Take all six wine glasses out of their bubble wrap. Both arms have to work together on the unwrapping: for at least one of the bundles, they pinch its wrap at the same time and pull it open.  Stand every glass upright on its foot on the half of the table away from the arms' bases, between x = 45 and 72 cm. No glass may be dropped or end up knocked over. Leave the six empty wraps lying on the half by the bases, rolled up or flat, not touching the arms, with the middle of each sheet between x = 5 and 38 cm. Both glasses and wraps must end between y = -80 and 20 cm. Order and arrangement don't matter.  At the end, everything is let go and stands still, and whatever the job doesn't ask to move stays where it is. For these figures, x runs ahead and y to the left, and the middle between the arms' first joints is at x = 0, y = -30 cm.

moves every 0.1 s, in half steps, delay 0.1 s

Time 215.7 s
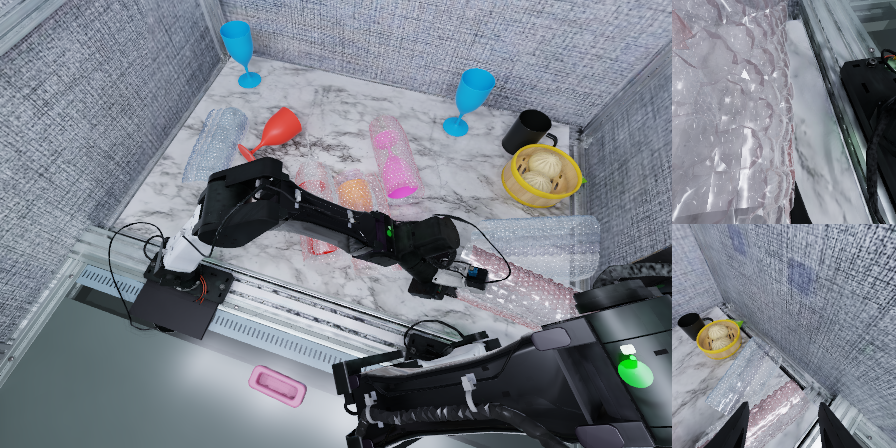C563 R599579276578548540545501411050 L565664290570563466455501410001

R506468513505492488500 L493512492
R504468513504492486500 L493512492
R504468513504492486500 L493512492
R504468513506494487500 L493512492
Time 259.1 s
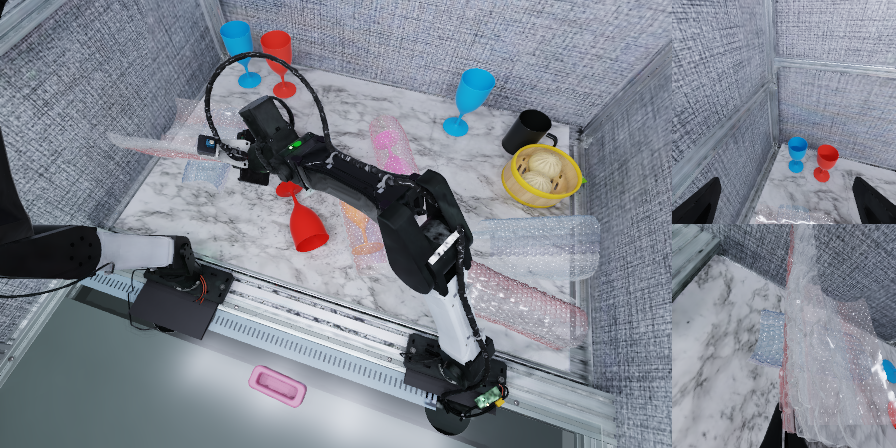C563 R442639356425557533510460591002 L417544385500518598600500500093

R475496449486498521499 L502524499492500501500
R476490451486498521499 L502524499492500501500
R477500447481496521499 L502524499492500501500
R477508442479496519499 L503524501492502501500
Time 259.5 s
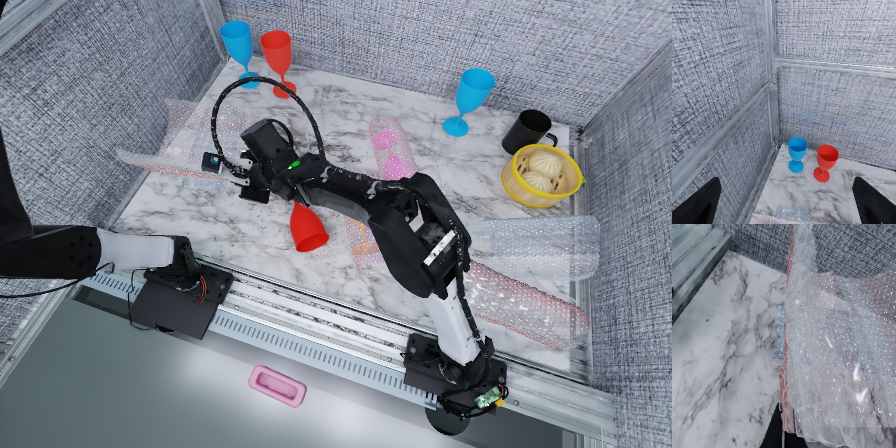C563 R441647350424558529513469594001 L417544385500518598600500500093

R478508446479496519499 L503524501491502499500
R479518440476496518499 L504524501491502499500
R479524440474496517499 L502524499492500501500
R483534440473494513499 L502524499492500501500
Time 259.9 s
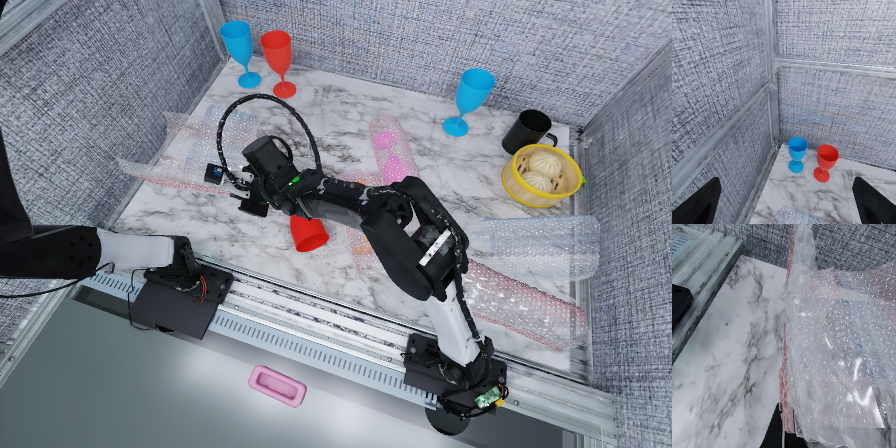C563 R440653344421557524515480597001 L417544385500518598600500500093

R485522454480494509499 L502524499492500501500
R486520463482496510499 L503524501492500501500
R487526466483496507499 L503524501491502499500
R486532464483496507499 L503524501491502499500
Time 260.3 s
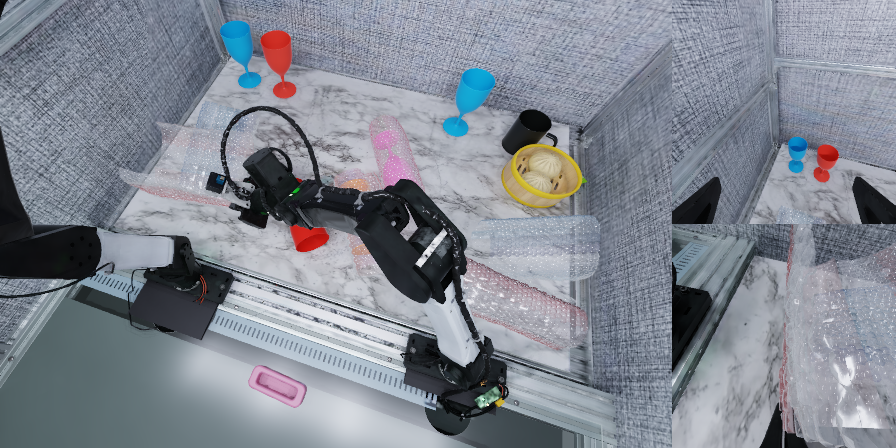C563 R439657339420557519516489598001 L417544385500518598600500500093

R486532464485494505499 L504524501492502501500
R487530466487494506499 L502524499492500501500
R488522470487494506499 L502524499492500501500
R487516473490494507499 L503524501492500501500
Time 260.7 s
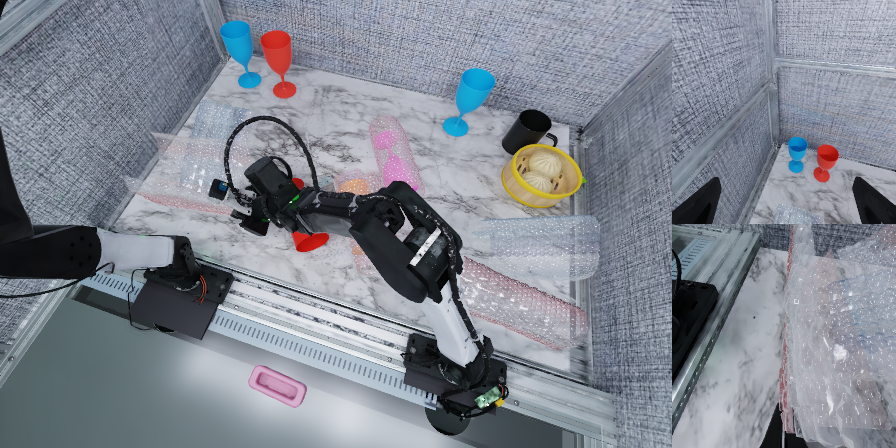C563 R439662336420558516517495598001 L417544385500518598600500500093

R485516473490494507499 L503524501491502499500
R486520471490494507499 L503524501491502499500
R487518473491492505499 L504524501492502501500
R490516474493492504499 L502524499492500501500
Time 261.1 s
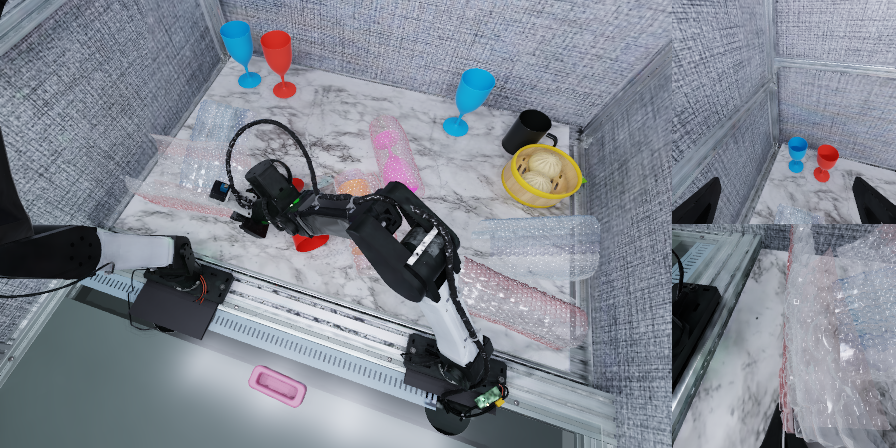C563 R438663335419556516517498598001 L417544385500518598600500500093

R490514476492492502499 L503524501492500501500
R492514475494492502499 L503524501492500501500
R492514475494492502499 L503524501492502501500
R493514477494492502499 L503524501492502501500
R493514477494492502499 L504524501491502499500
R493514477494492502499 L503524501491500499500
R493514477494494502499 L503524501491500499500
R493514477494494502499 L502524499492500501500
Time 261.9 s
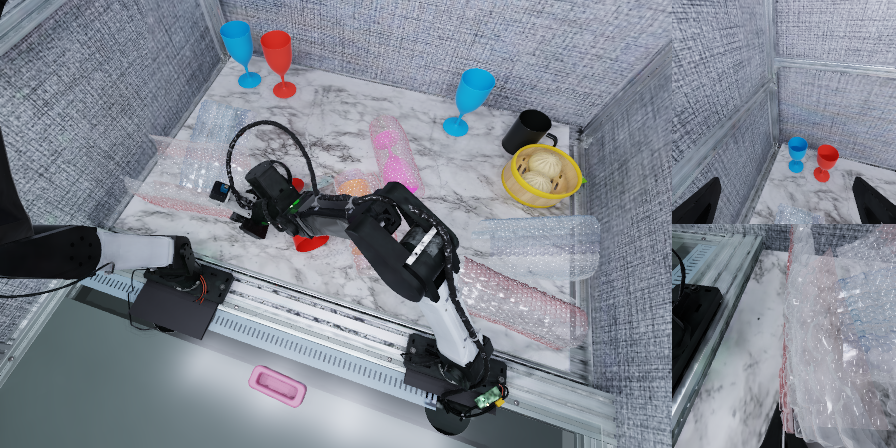C563 R438663335418556515517498599001 L417544385500518598600500500093

R493512479494494502499 L503524501492500501500
R494512481496494501499 L503524501492502501500
R497512484496494501499 L503524501492502501500
R497512484496494501499 L504524501492502501500
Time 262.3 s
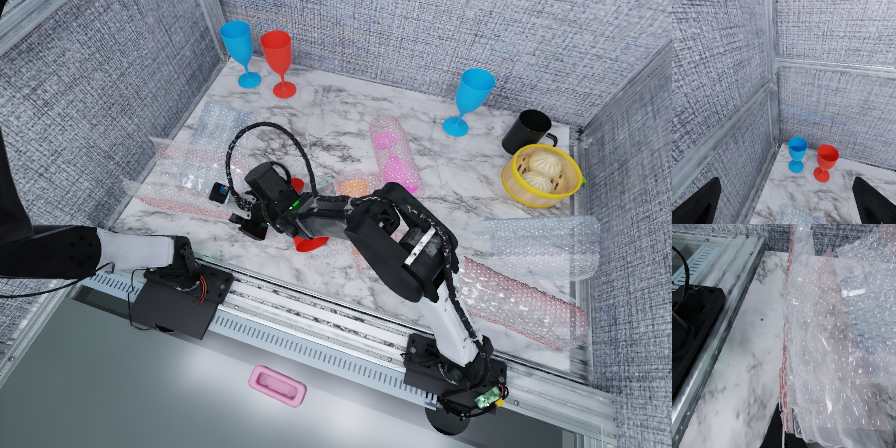C563 R437663334418556514516499599001 L417544385500518598600500500093

R497512484496494501499 L503524501491500499500
R497510484 L502524499491500499500
R497510484 L503524501491500499500
R498510486 L503524501492502501500
R498510486 L504524501492502501500
R498510486 L504524501492502501500
R498510486 L502524499491500499500
R498510486 L502524499491500499500
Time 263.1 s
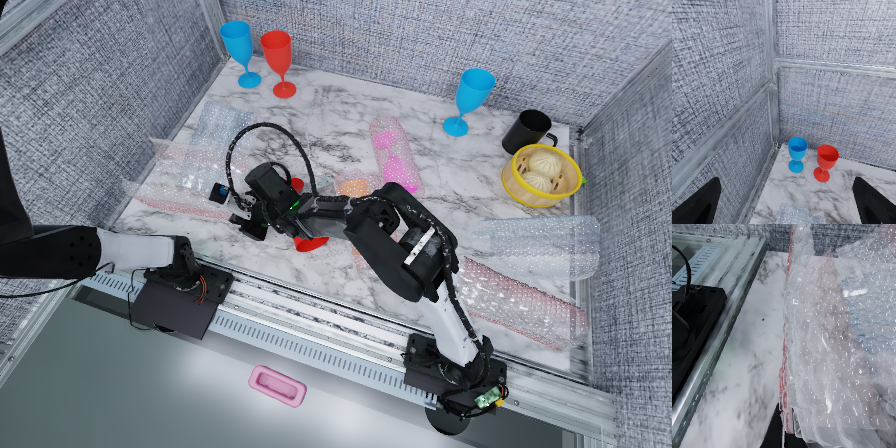C563 R437663334418555513516499599001 L417544385500518598600500500093

R498510488 L503524501492500501500
R499508490 L503524501492500501500
R499506492 L503524501492502501500
R500506494 L503524501492502501500
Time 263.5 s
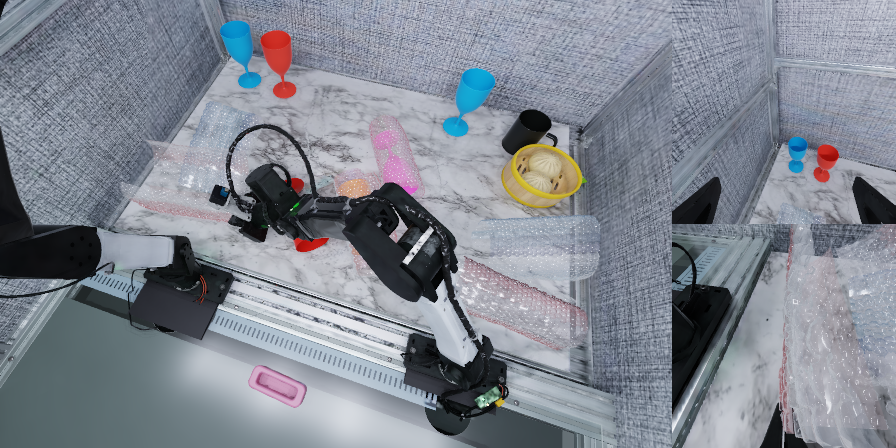C563 R437664333417555512514500599001 L417544385500518598600500500093

R501506497 L504524501492502501500
R502504499 L503524501491500499500
R502504499 L502524499491500499500
R502504499 L502524499491500499500
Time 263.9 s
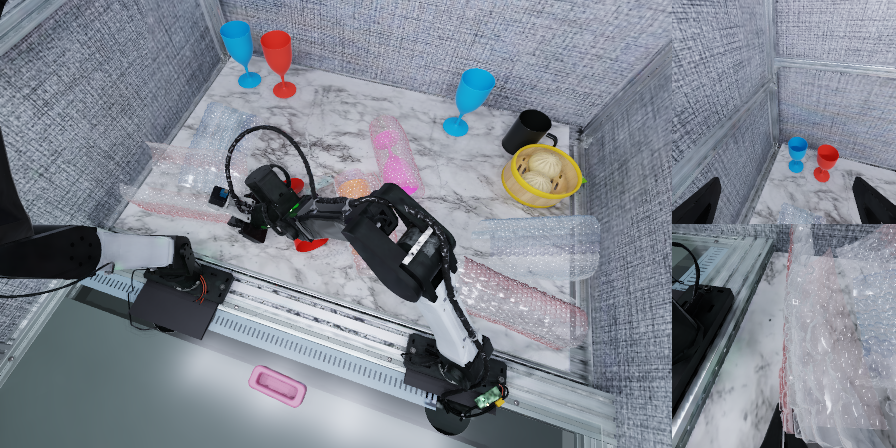C563 R437664332417554511513500599001 L417544385500518598600500500093

R502504499499502496540 L522542489487512513500
R502504499499502496540 L539560479483522524500
R501502502499502498535 L552576466480530536500
R501494508503502501510 L560580458481536540500
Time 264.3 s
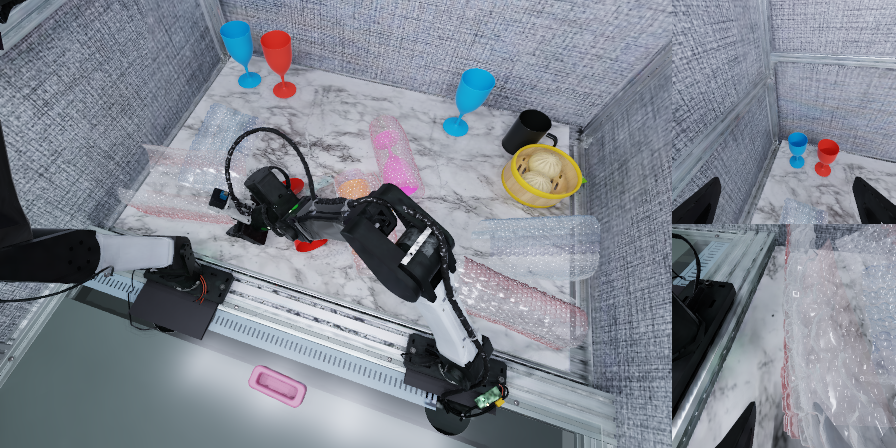C563 R437666331418556510513502599042 L419548384503521598600505496093

R515484508503502501505 L561580455482538543500
R529478505 L559582456482540543500
R548466506 L560586458481540546500
R559438508506502506500 L558590458481540546500
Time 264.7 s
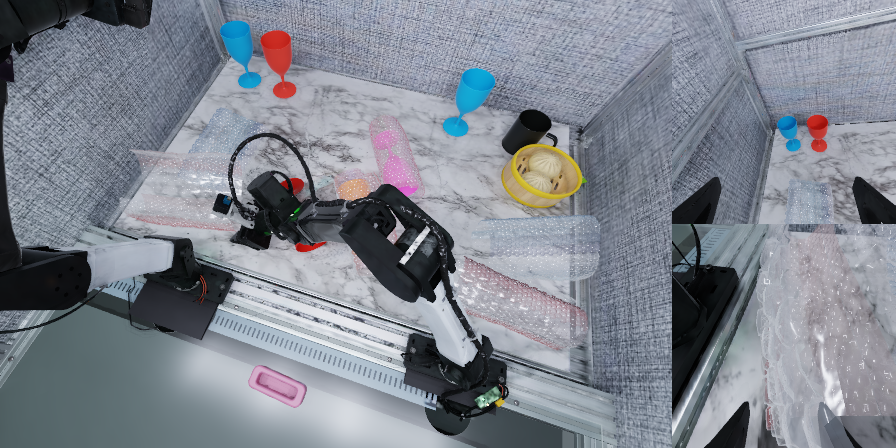C563 R440670328420560508513505599049 L428556378515528595595523478093

R550390518513502513500 L554588458482538543500
R535354523516502516500 L544584461484536541500
R519358521516500516500 L533570466486528534500
R536378526512506511500 L531566467486528534500
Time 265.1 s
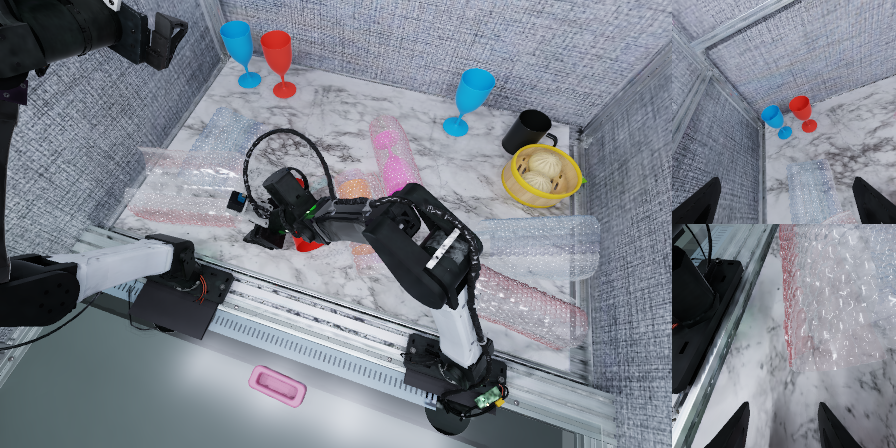C563 R448663328420559509514505599049 L436566373526537589583538460093

R555402533508514506500 L533568466485528532500
R570414543507520502500 L531570467485526532500
R580422546507522502500 L529572466485526532500
R584424546509524503500 L527572466486526534500
